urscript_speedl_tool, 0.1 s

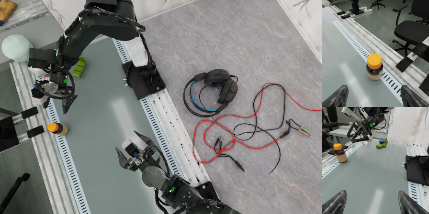R -117 737 62, -67 24 71, 72 -1 69, 81. L -395 757 189, -22 45 -86, -96 3 26, 77. Camera 876, 0 97 25, 100 0 0

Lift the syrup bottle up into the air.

speedl(in_tool([0.000, 0.000, 0.000, 0.00, 0.00, 0.00]), a=5) # right
rq_move(43) # right
speedl(in_tool([-0.003, -0.002, 0.001, -0.01, -0.01, 0.02]), a=5) # left
rq_move(50) # left
